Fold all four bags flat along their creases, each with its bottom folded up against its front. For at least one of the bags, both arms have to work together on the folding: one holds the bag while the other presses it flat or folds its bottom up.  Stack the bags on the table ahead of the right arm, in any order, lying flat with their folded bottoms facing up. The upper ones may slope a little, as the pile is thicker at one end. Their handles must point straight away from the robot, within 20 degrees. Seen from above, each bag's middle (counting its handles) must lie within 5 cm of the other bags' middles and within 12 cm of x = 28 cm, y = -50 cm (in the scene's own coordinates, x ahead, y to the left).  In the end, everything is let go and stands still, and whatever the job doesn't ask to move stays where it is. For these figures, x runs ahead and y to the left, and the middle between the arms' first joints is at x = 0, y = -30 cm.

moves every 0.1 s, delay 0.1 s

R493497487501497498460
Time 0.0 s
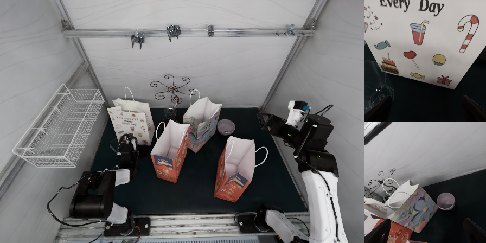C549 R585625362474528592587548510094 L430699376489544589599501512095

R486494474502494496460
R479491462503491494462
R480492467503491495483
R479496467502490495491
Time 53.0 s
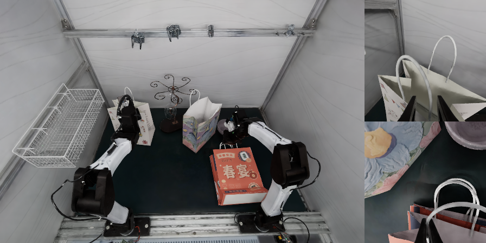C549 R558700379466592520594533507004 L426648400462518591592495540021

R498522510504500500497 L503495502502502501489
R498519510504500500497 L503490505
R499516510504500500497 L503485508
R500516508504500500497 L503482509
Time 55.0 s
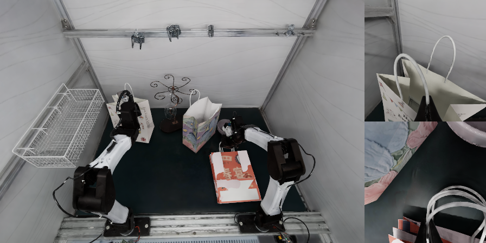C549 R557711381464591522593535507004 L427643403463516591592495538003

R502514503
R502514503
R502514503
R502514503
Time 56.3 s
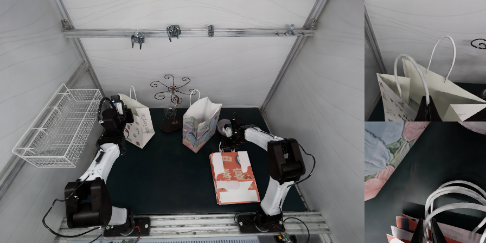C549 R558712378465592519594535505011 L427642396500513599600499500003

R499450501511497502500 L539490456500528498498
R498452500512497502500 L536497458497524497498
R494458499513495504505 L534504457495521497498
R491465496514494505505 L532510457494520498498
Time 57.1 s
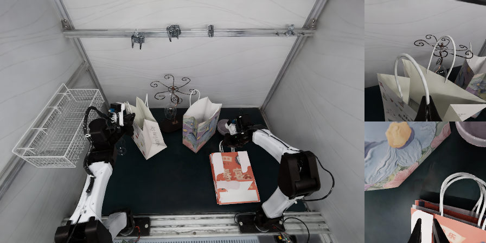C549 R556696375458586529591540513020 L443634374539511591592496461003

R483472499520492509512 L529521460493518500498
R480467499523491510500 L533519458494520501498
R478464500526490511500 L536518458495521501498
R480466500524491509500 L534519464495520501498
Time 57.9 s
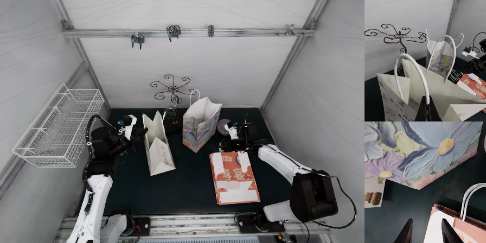C549 R548687369441567545581547535038 L460639356568516571573495431003

R480459498528490511500 L540511474496522500498
R483465497524491509500 L533509479497518500498
R482460495525491510500 L534507482497519500498
R481456494527491511500 L537505484497520500498
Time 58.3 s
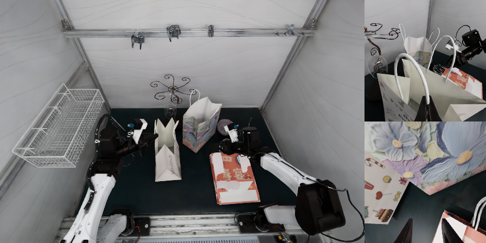C549 R544682366432554550574547548038 L471641351581518556558493419003

R484462493524492510500 L533503486497518500498
R484459491525491511500 L536501484499519499498
R484456491527491512500 L537501483500520499498
R486461491524492510500 L532500485500518499498
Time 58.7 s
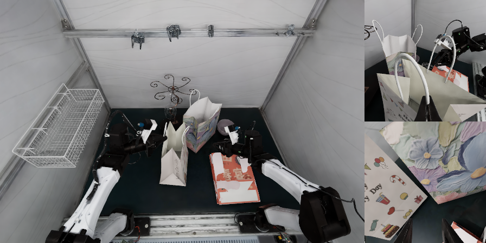C549 R541677364426541553567545559038 L480642349589519542545491411003

R485456487526492511500 L520498489501512499498
R484451485528491513500 L508495493502506499499
R483449479531490514500 L503495494503504499498
R484446476533489515500 L502495495502503499499
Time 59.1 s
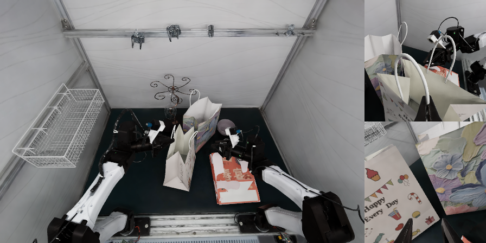C549 R537671359418523552557539572038 L488643347593520530532490406003

R485443474534489515500 L502497495
R487441472534489515500 L502497495
R491449478528492512500 L502497495
R492453479526494511500 L502497495
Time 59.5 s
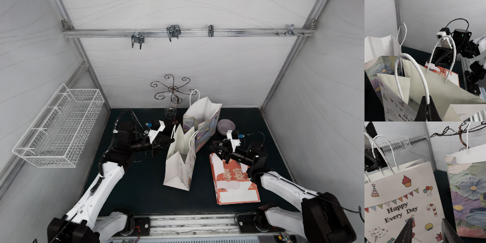C549 R532662353411502546544528585038 L488643347594519529531491406003

R492458480523495511500 L502498495
R491462480521495510500 L502498495
R495470485517496508500 L501498496
R495475490513498506500 L501498496
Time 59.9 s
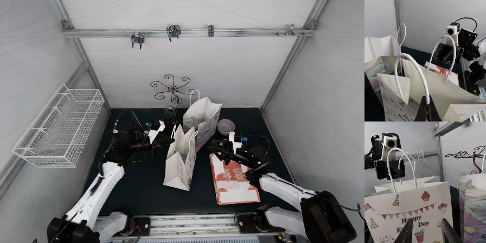C549 R529653348409488539537516592038 L488643346594519529531491405003

R494479492511499505500 L501498496
R492481493510499505500 L501498496
R493481496509500505500 L501498497
R494480498509501505500 L501498497
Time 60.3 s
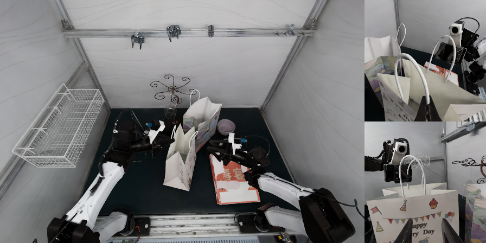C549 R526651346407483534532512594038 L488643346594519529531491405003

R495478499509502505500 L501499497
R495476499510502505500 L501499498
R497476501510503505500 L501499498
R499477502509503505500 L501499498
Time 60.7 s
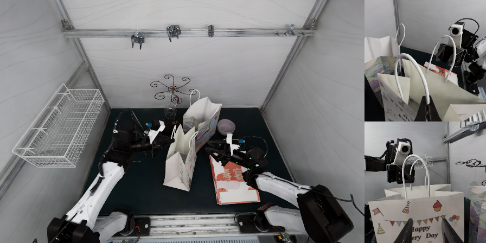C549 R524650345407482532530511595038 L488643346594519528530491405003

R501479502508503505500 L501499498
R501480501508503504500 L501499498
R501480501508503504500 L501499498
R501480501508503504500 L501499498
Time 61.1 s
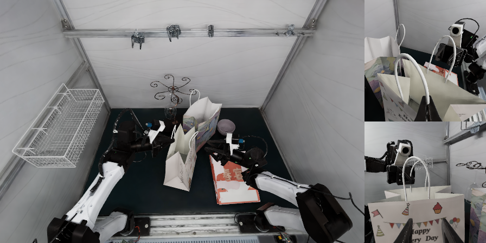C549 R524650345407481532530510595038 L488643346594519528530491405003

R501480501508503504500
R501480501508503504500
R501480501508503504500
R501480501508503504500
R501481501507503504500
R502483501507503503500
R502489500505502502500
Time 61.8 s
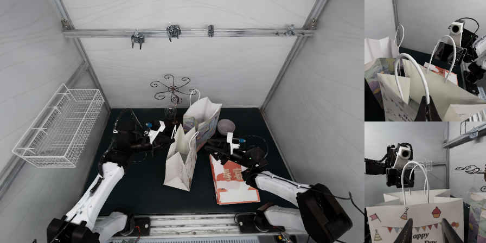C549 R524647346408478532531508595038 L489642346594518528530491405003

R501492500503501501500
R501493499503501501500
R501493499503501501500
R501494499503501501500
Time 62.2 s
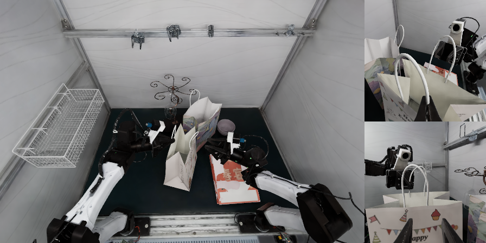C549 R524646346408477532532507595038 L489642346594518528530491405003

R501494499
R502494499
R501494499
R501494499
R501494500
R501494499
R501494499
R501494500
R501494500
R490491507501503501500
R478489515500504501500
R470488519499504501494
R470492521498505500494
R476495516498504500492
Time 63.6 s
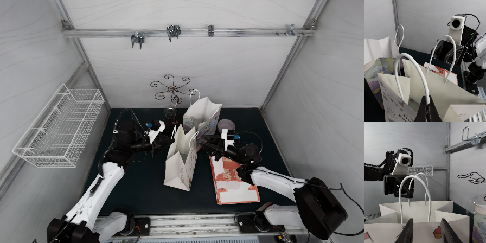C549 R516642348408475532531506595034 L489642346594518528530491405003

R479494512499502500500
R488497508
R495499506
R500501503500502499472
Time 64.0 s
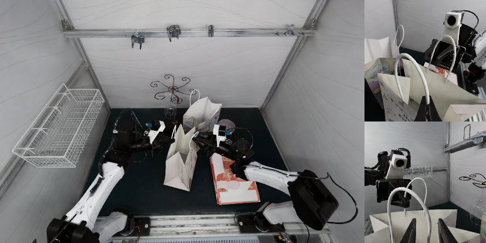C549 R510641351409475533532507595028 L489642346594518528530491405003

R500500502500502499472
R500500502500502499490
hold
hold
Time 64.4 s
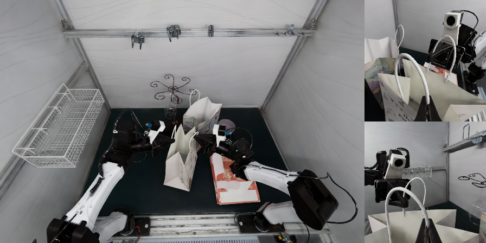C549 R510641351409476533533507594003 L489642346594518528530491405003

hold
L499501500500500500524
L499500500500500500524
L500500500500500500518
R501495499
R501493498
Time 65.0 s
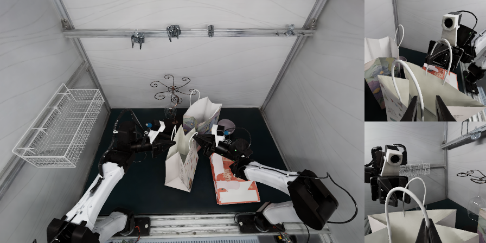C549 R509643352409478535534508594003 L489642345594518528530491405025

R501493498502499502498
R501493497502499502498 L491498498
R501494497 L484497496
R501494497 L480497494
